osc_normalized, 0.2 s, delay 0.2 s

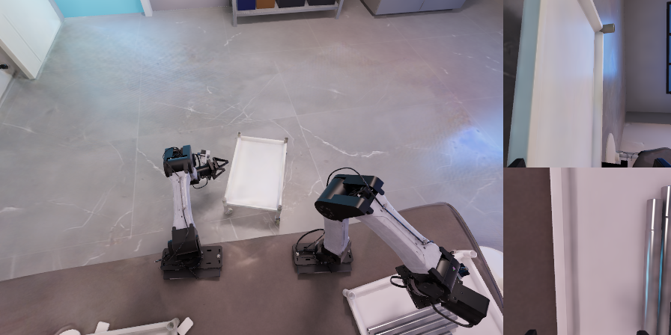R -121 -438 485, 9 -38 -92, -98 -21 -1, 60. L 490 138 207, 41 -88 -26, -2 -29 96, 76. Camera -200 37 1266, 54 -3 -84, -5 -100 0

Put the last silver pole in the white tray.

[0.000, 0.000, 0.000, 0.000, 0.000, 0.000, -0.27, -0.003, 0.001, -0.002, -0.001, 0.002, 0.006, -0.61]
